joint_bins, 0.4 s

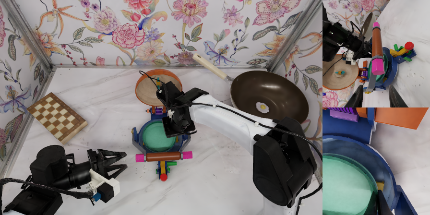R joints 37 117 91 -54 3 23, 350 -54 60, 18 6 -98, 24 -97 -2, 4. L joints -16 47 12 12 46 76, 206 116 142, 41 -87 -27, -57 -1 -82, 39. Camera 8 8 696, 58 -1 -81, 0 -100 1

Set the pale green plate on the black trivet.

128 126 125 132 128 127 50 128 128 128 128 128 128 107
